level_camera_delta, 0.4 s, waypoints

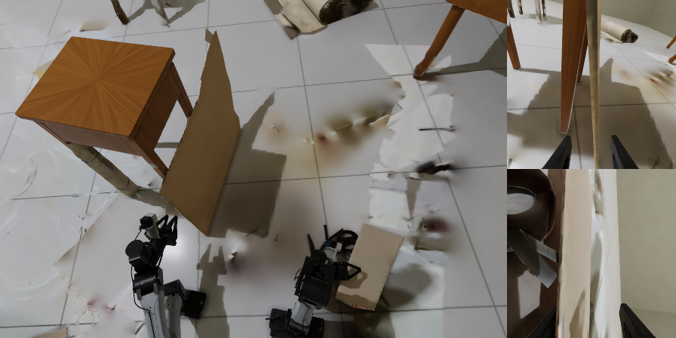R 282 1221 152, 96 26 7, 27 -96 -13, 56. L -396 1009 312, 24 25 94, 96 -23 -18, 39. Camera 1267, -8 89 44, 100 9 0

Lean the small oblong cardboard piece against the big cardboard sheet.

R500500501500500500496 L500500500500500500501
